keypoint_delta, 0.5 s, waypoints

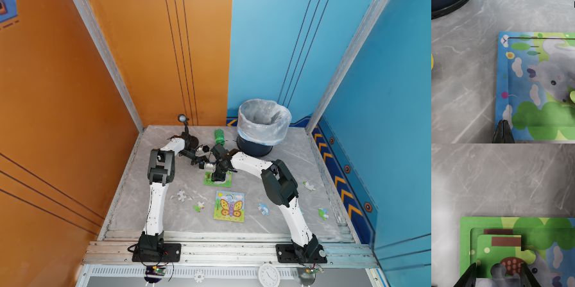R -15 869 480, -40 92 7, 12 -2 99, 40. L -53 879 588, 81 58 -10, -11 -1 -99, 0. Camera 897, 0 77 64, 100 1 0

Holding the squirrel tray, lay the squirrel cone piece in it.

R497501497498498499497500490 L498510497495507498495508498
